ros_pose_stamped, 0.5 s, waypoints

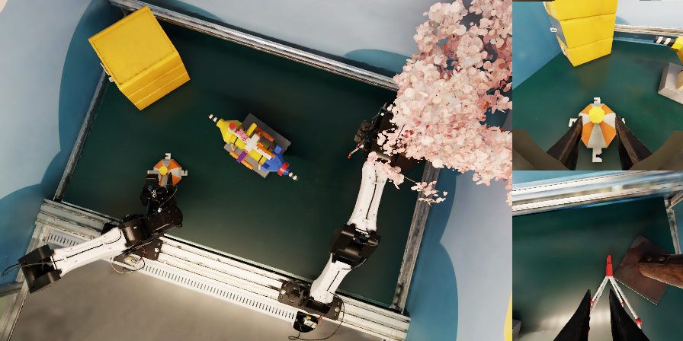R 563 -326 120, 47 -6 -88, -14 -99 -1, 25. L 229 259 92, 86 27 -43, 30 -95 0, 47. Camera 173 -67 1404, 12 4 -99, 30 -95 0
right_pose: {position: {x: 0.5632, y: -0.3265, z: 0.1203}, orientation: {x: 0.968, y: -0.068, z: 0.242, w: 0.012}}
right_gripper: {position: 0.0250}
left_pose: {position: {x: 0.2287, y: 0.2588, z: 0.0924}, orientation: {x: -0.835, y: -0.127, z: -0.529, w: 0.081}}
left_gripper: {position: 0.0466}

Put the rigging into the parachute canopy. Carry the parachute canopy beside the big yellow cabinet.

right_pose: {position: {x: 0.5797, y: -0.3456, z: 0.0761}, orientation: {x: 0.971, y: -0.080, z: 0.226, w: 0.016}}
right_gripper: {position: 0.0262}
left_pose: {position: {x: 0.2286, y: 0.2589, z: 0.0922}, orientation: {x: -0.836, y: -0.127, z: -0.528, w: 0.081}}
left_gripper: {position: 0.0475}
